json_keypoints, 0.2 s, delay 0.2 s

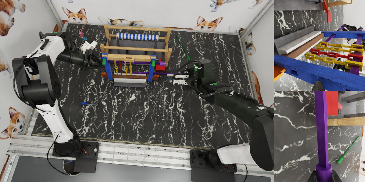R 382 -162 92, 65 28 -70, 73 3 69, 17. L 373 226 143, 7 -88 -47, -9 -48 88, 0. Camera -33 35 801, 40 3 -92, 8 -100 1
{"right": {"points": [303.7, -195.9, 175.9, 369.0, -162.9, 79.0, 395.7, -161.9, 104.3]}, "left": {"points": [365.0, 331.9, 199.9, 372.1, 221.6, 152.1, 373.9, 231.1, 134.6]}}

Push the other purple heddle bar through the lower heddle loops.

{"right": {"points": [302.7, -182.6, 174.8, 374.8, -150.4, 83.9, 389.3, -150.0, 97.7]}}
